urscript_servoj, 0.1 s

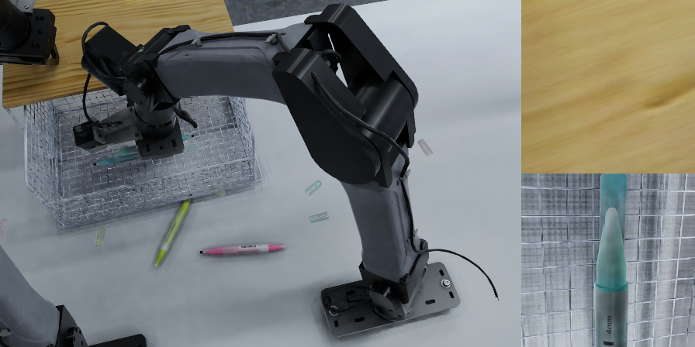R joints 44 112 84 -43 4 -51, 321 71 82, 27 18 -95, 96 5 28, 12. L joints -2 106 102 -64 6 14, 431 202 199, 36 -11 -93, -30 -96 -1, 27. Camera -124 -4 703, 48 -11 -87, -23 -97 0
servoj([0.7742, 1.9464, 1.4601, -0.7496, 0.0737, -0.8867]) # right
rq_move(221) # right
servoj([-0.0270, 1.8508, 1.7817, -1.1201, 0.1073, 0.2488]) # left
rq_move(181) # left

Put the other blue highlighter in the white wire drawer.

servoj([0.7596, 1.9624, 1.4356, -0.6809, 0.1054, -0.9048]) # right
rq_move(255) # right
servoj([-0.0237, 1.8661, 1.7651, -1.1093, 0.1101, 0.2404]) # left
rq_move(179) # left
